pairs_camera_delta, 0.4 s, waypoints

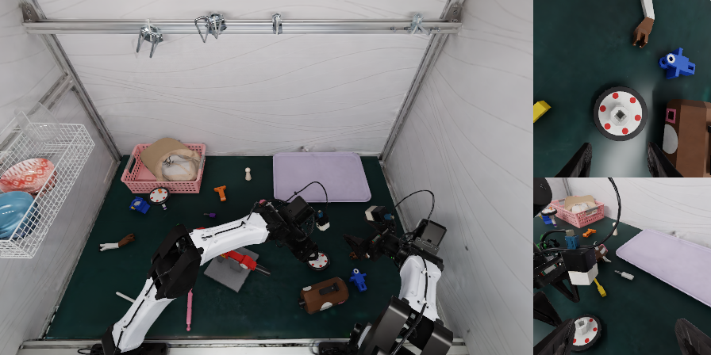R 262 147 814, -60 -32 74, 77 -49 41, 91. L 135 229 881, 55 53 64, 44 47 -77, 48. Camera 900, 0 -65 -76

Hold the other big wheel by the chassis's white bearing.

R: position x=+0 y=+0 z=+0 | L: position x=+11 y=+6 z=+17 rotation rx=+0.4 ry=-1.5 rz=-0.6 grip=-1
